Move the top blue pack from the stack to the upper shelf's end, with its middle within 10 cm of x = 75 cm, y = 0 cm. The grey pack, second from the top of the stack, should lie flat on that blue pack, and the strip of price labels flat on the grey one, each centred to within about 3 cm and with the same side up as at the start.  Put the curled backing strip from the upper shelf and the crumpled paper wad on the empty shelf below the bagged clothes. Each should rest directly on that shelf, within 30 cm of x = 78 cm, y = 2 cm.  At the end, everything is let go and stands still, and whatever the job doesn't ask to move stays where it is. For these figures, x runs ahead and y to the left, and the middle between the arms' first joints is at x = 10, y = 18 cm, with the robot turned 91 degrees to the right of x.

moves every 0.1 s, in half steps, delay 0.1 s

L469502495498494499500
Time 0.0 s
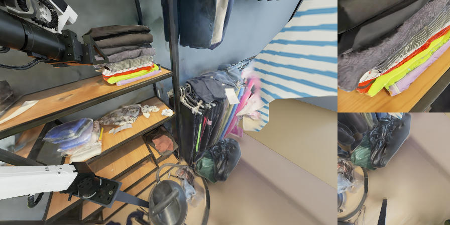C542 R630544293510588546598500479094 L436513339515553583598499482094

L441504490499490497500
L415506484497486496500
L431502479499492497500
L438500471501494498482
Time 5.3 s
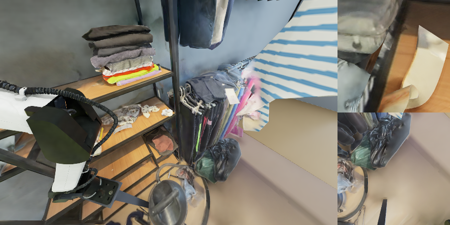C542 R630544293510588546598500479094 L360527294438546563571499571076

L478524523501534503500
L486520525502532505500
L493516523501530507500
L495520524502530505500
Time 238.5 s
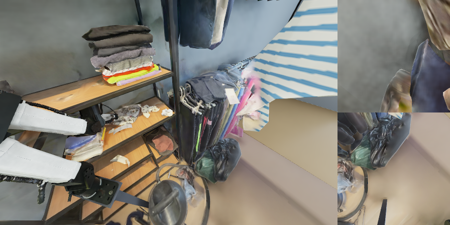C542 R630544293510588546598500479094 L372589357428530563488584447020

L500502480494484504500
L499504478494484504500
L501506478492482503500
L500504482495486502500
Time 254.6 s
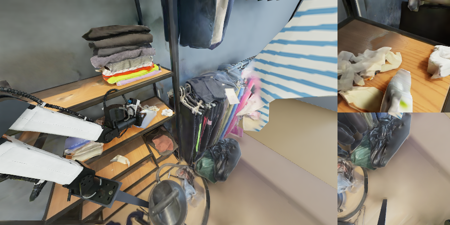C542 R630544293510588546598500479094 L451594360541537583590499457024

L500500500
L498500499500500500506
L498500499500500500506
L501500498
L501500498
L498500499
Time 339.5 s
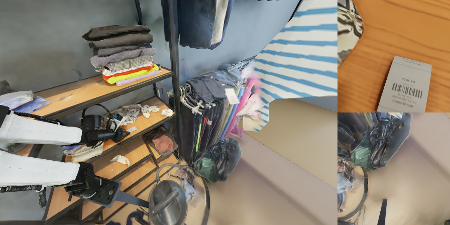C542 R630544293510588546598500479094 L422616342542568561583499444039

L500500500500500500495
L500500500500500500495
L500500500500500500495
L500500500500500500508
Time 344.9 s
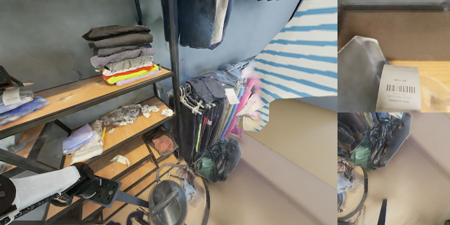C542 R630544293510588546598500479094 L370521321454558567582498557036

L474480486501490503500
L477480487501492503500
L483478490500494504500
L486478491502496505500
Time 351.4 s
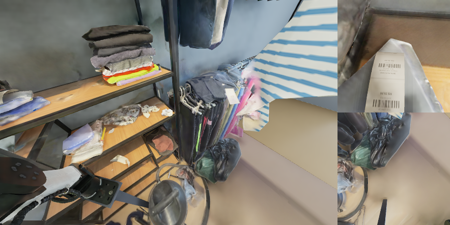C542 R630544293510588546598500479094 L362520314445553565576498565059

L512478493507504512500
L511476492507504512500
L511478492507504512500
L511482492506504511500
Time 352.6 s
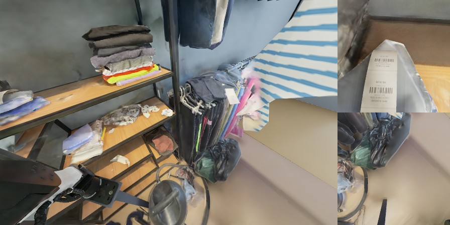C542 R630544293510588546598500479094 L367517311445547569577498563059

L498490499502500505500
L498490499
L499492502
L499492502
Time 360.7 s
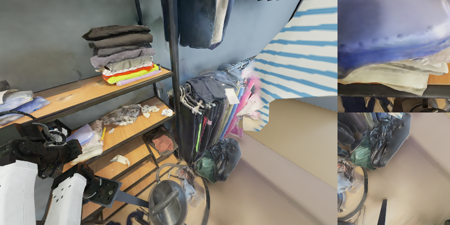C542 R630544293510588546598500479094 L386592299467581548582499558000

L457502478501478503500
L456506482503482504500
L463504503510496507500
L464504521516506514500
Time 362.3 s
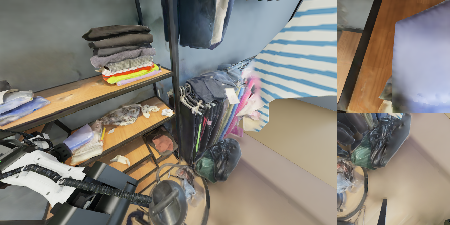C542 R630544293510588546598500479094 L369593298448567553571500570000

L544496490485510489500
L549502494484512488500
L550510497484512486500
L547506498485512489500
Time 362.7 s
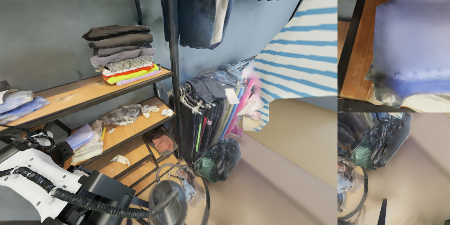C542 R630544293510588546598500479094 L374591298455573551575500566000

L532504493489504490500
L527504495492500494500
L521502499495500496500
L521500503
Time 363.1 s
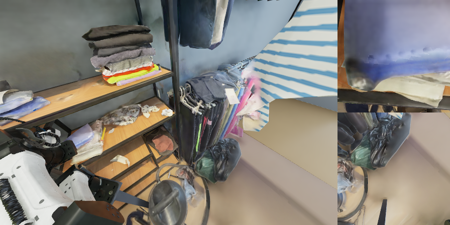C542 R630544293510588546598500479094 L381592299463579549580500560000

L515498500498498499500
L515496500498498499500
L513496500
L507496499500496500500
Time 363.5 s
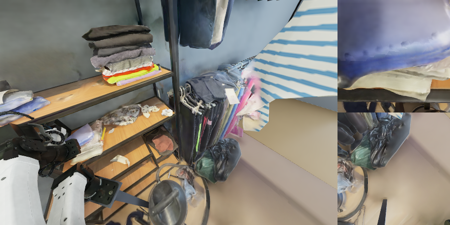C542 R630544293510588546598500479094 L385592300467581549583500556000

L502498496500494500500
L498498495502494501500
L498496495
L499498497
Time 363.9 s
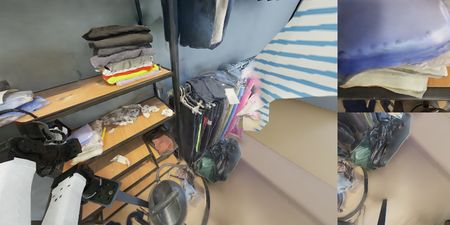C542 R630544293510588546598500479094 L386592300468581548583499556000

L499496497
hold
hold
hold
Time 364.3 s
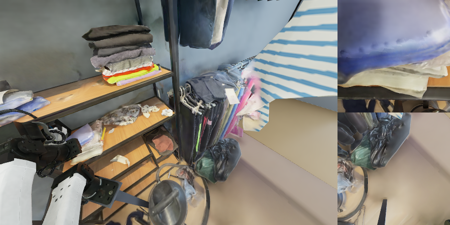C542 R630544293510588546598500479094 L386592300467581549582499557000

hold
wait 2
L484506501502494501500
L469512501502488501500
L457518507508484506500
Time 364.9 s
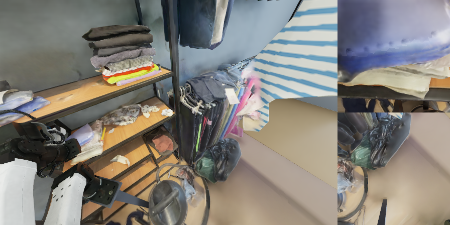C542 R630544293510588546598500479094 L384592299464581547580500561000

L456526519515490511500
L460530530517498515500
L462522535520502518500
L461508541523506522500
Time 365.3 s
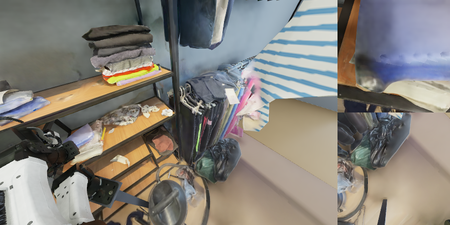C542 R630544293510588546598500479094 L378594298456577546572500569000

L459504540525508523500
L460504539526508521500
L460502539526510521500
L466500539521514521500
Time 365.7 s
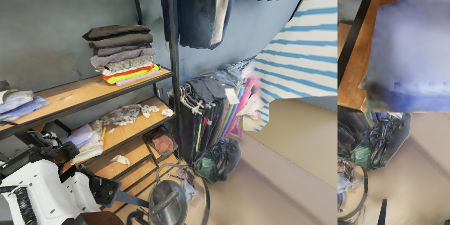C542 R630544293510588546598500479094 L372595301448569551569499572000

L468498540519516520500
L479496535516516518500
L486498529511514514500
L505500518501516503500
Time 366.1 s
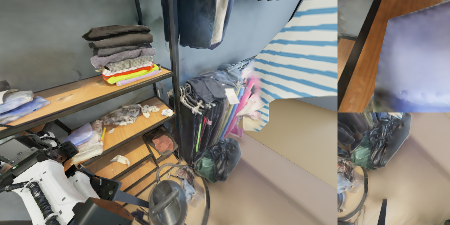C542 R630544293510588546598500479094 L369595303444562555570499571000

L519500507494516495500
L537498497484518486500
L551492491477518478500
L560494490475518477500
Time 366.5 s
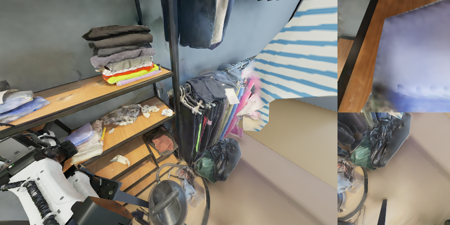C542 R630544293510588546598500479094 L370593303447564556572500569000

L561506488475518477500
L553516485476514480500
L541518484479508484500
L534516489484506486500
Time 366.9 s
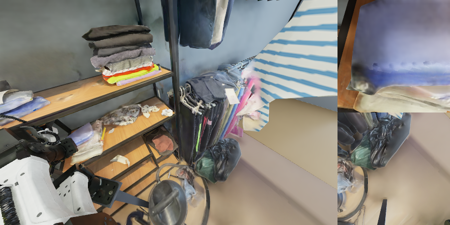C542 R630544293510588546598500479094 L378590302456572554578500563000

L528514491488506488500
L523510493489504490500
L522506495489506490500
L523504498490508493500
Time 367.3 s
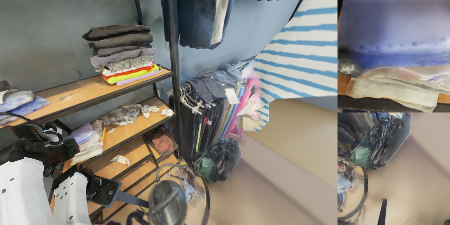C542 R630544293510588546598500479094 L382591301461577551580500561000

L521506497490506493500
L514508498492504494500
L508510497494502495500
L502508496495500496500
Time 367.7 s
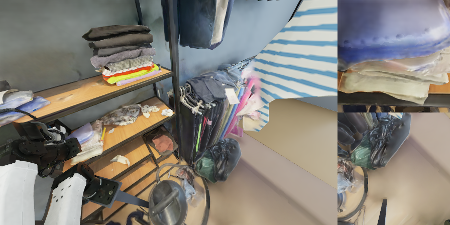C542 R630544293510588546598500479094 L385591301465578551582500557000

L503508499
L502506501
L504506502
L502506501
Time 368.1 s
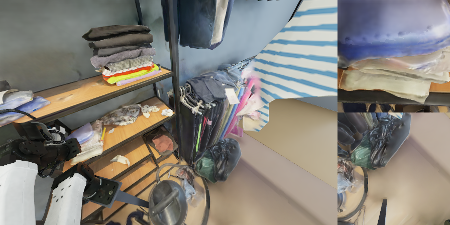C542 R630544293510588546598500479094 L385591300465579550581500558000

hold
hold
hold
hold
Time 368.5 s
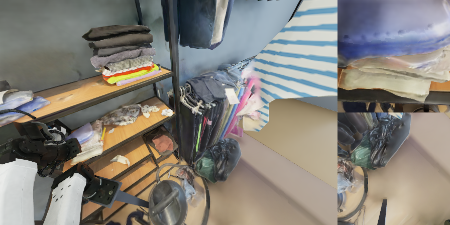C542 R630544293510588546598500479094 L385592300465580549581500558000

L522504515504516502500
L542506528508530502500
L558508542512542503500
L557514544514538504500
L553522547514534504500
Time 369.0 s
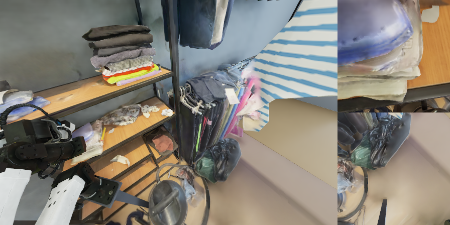C542 R630544293510588546598500479094 L393591305477578558592499539000

L547518551515530505500
L543510544514526509500
L545502536509526509500
L551500528508526511500
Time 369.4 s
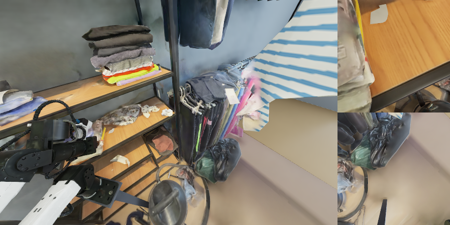C542 R630544293510588546598500479094 L405594311492577564599500512000

L549502523507524510500
L556496531515522507500
L561492539521520503500
L546492539521512499500
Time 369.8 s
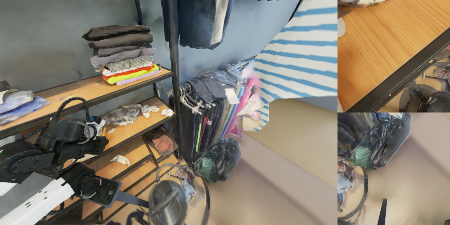C542 R630544293510588546598500479094 L415594312503577564600504491000

L551494548522510495540
L553498556521510492540
L562500556521514492540
L571498560523516489540
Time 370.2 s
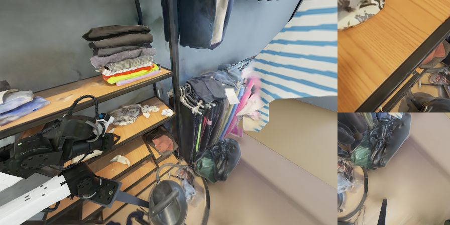C542 R630544293510588546598500479094 L425593318511572568598505479043

L579492563526520486540
L568492558526518488527
L574490559525520485511
L583488559525522483500
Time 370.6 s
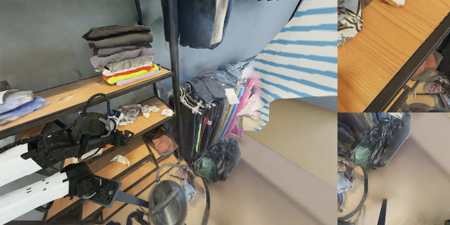C542 R630544293510588546598500479094 L433594325517569571596504473090

L574488550523520484500
L576488551523520484500
L577486553524520482500
L574482550524520482500
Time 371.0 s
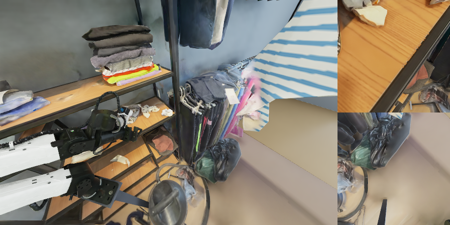C542 R630544293510588546598500479094 L443595333525564573594502466093

L577482553523520484500
L580478560525520483500
L581472562526518481500
L587464569527518480500
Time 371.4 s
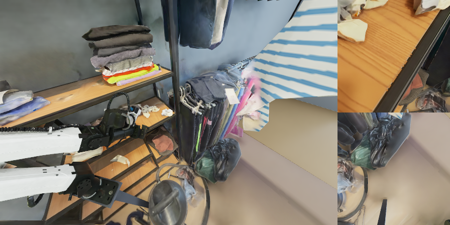C542 R630544293510588546598500479094 L450600339529563572592502461093

L591452575531518477500
L588454576532518478500
L567456555529514480500
L555458548526512481500
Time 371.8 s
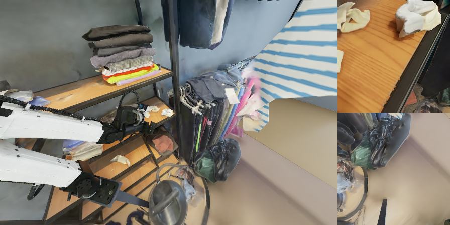C542 R630544293510588546598500479094 L461603349536558573589501455093

L550458543525510483500
L550464543523510484500
L542470537520510485500
L537468530519510487500
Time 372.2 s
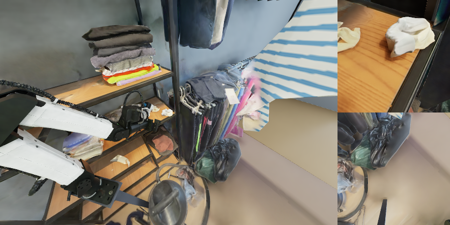C542 R630544293510588546598500479094 L467603354540553575588500452093

L534468527519508487500
L532468526518508489500
L530470525517508488500
L528472524517508488500
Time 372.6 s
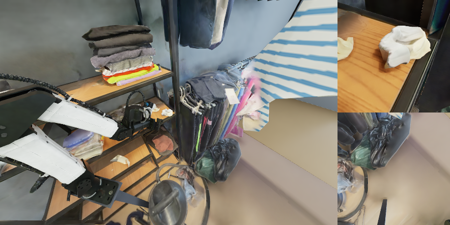C542 R630544293510588546598500479094 L470604356543550575587500450093

L527472522516508490500
L521472516513506491500
L517470515513504491500
L515470511513504491500
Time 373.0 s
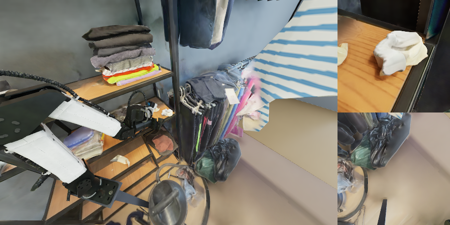C542 R630544293510588546598500479094 L472604358545548575586500449093

L515472511512504493500
L514474509511504492500
L512474508510504493500
L512478508510504493500
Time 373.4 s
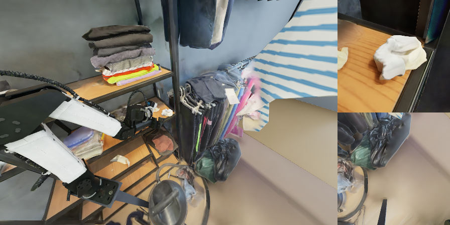C542 R630544293510588546598500479094 L472603358546546576586500449093

L508482506507504494500
L505488504
L501496503
hold
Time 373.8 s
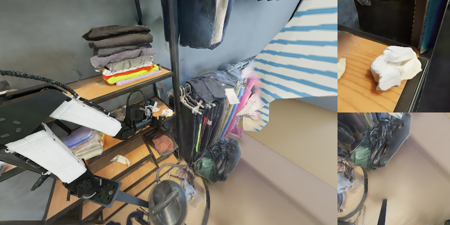C542 R630544293510588546598500479094 L474600359548542577585499447093

hold
L495502502
L496504500
hold
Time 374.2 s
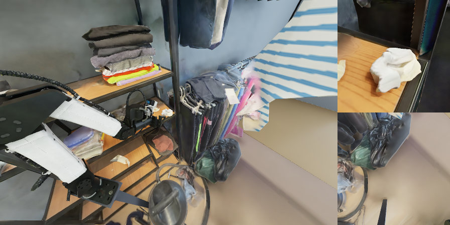C542 R630544293510588546598500479094 L474600359549542577585499447093

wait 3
L514520518
L532538535
L529534533
L532528539
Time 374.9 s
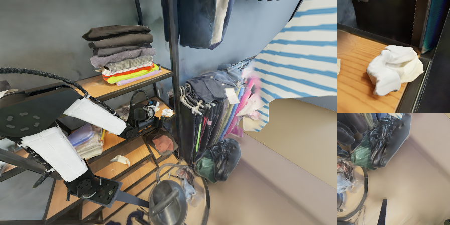C542 R630544293510588546598500479094 L476605362548544576585499447093

L535516543506498496500
L533512542506498496500
L527514537
L523510531
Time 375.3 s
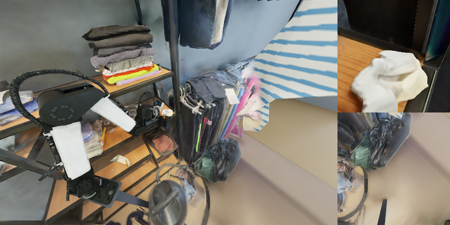C542 R630544293510588546598500479094 L481610369548544576585499447093

L524508533
L515506525
L510506520
L509506519
